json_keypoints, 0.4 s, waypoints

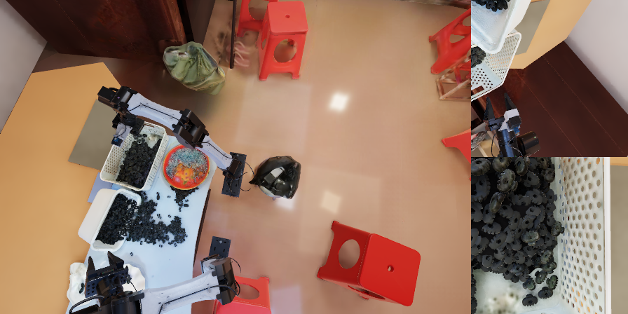R 461 -245 181, 30 30 -90, 95 -12 28, 56. L 324 203 358, 70 -54 -46, 69 35 63, 47. Camera -53 49 1115, 5 -29 -96, -98 -19 0
{"right": {"points": [425.0, -281.2, 289.6, 424.9, -240.4, 170.5, 497.6, -249.6, 191.6]}, "left": {"points": [239.2, 267.3, 413.3, 346.8, 214.8, 378.8, 300.7, 191.0, 336.4]}}

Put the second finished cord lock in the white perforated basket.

{"right": {"points": [425.7, -282.0, 285.3, 425.0, -242.0, 165.9, 498.0, -251.4, 186.8]}, "left": {"points": [239.2, 267.3, 413.3, 347.0, 214.9, 379.1, 300.6, 191.0, 336.3]}}
